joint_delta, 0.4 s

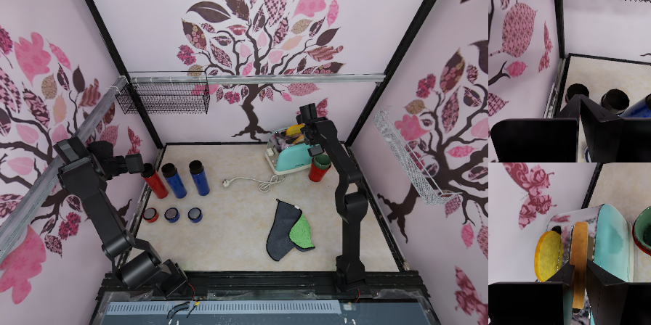R joints 14 124 132 -57 23 81, 551 -241 259, 67 -24 -70, -74 -33 -59, 7. L joints 39 81 97 -58 24 19, 329 482 352, 78 11 -62, 15 -99 1, 0. Camera -113 51 881, 63 0 -77, -1 -100 -1

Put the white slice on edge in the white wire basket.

R498470490462498538501
